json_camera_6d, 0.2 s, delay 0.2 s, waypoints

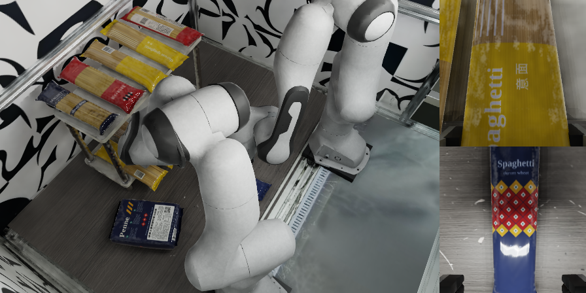R 84 78 1229, 13 61 78, 53 -71 46, 77. L -217 11 1295, -22 40 89, 52 -73 45, 70. Camera 1177, -2 -53 -84
{"right": {"position": [0.084, 0.078, 1.229], "rotation": [-0.838, -0.352, 0.417, 0.529, -0.711, 0.463], "gripper": 0.077}, "left": {"position": [-0.217, 0.011, 1.295], "rotation": [-0.827, -0.560, 0.050, 0.519, -0.725, 0.452], "gripper": 0.070}}

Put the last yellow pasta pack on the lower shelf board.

{"right": {"position": [0.084, 0.078, 1.229], "rotation": [-0.839, -0.353, 0.414, 0.528, -0.712, 0.463], "gripper": 0.078}, "left": {"position": [-0.217, 0.011, 1.295], "rotation": [-0.825, -0.562, 0.055, 0.523, -0.724, 0.449], "gripper": 0.078}}
